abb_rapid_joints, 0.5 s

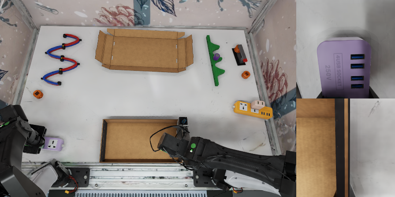R joints 66 71 32 -42 19 64, 127 -151 28, 34 0 -94, 0 -100 0, 8. L joints 33 65 29 -46 -9 -50, 132 417 27, 2 20 -98, 99 -12 0, 48. Camera -12 -4 847, 38 -2 -92, 0 -100 2
T_ROB_R: MoveAbsJ [66.1,70.8,31.7,-41.6,19.1,63.8], vmax, fine, tool0;
T_ROB_R: g_MoveTo 8.2;
T_ROB_L: MoveAbsJ [33.2,65.2,29.1,-46.0,-8.8,-50.0], vmax, fine, tool0;
T_ROB_L: g_MoveTo 48.3;

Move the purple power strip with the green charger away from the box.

T_ROB_R: g_MoveTo 1.5;
T_ROB_L: MoveAbsJ [33.6,64.3,30.8,-47.5,-8.8,-49.4], vmax, fine, tool0;
T_ROB_L: g_MoveTo 37.9;
